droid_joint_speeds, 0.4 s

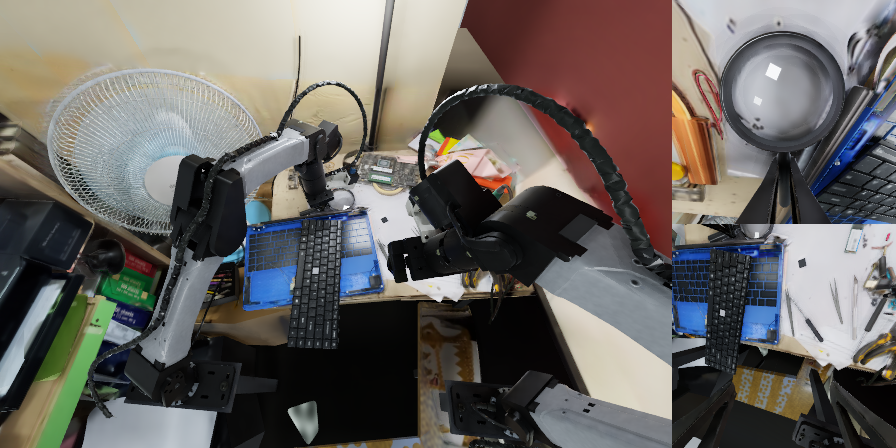R joints 40 76 65 -60 0 25, 219 -128 163, 25 21 -95, 27 -95 -14, 93. L joints -27 145 125 -68 3 38, 439 82 8, 1 -5 -100, -90 -44 2, 13. Camera 17 -15 623, 51 7 -86, 7 -100 -4

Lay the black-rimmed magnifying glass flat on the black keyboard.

[0.00, 0.00, 0.00, 0.00, 0.00, 0.00, 0.00, 0.00, 0.02, 0.08, -0.07, 0.00, 0.00, 1.00]
